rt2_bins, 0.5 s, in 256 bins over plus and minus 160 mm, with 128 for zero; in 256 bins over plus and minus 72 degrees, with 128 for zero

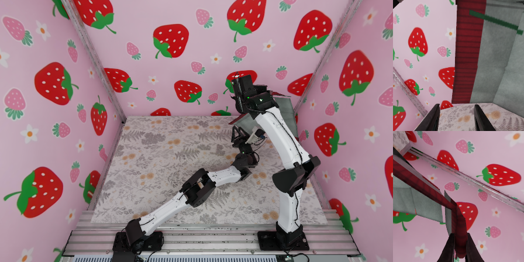R 466 -249 427, 64 -74 -21, 44 13 89, 12. L 447 -148 225, 94 25 25, 35 -75 -56, 41. Camera -127 52 896, 64 0 -77, 0 -100 -1

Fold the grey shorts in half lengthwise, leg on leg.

0 128 128 128 128 128 128 255 140 133 131 140 131 118 148
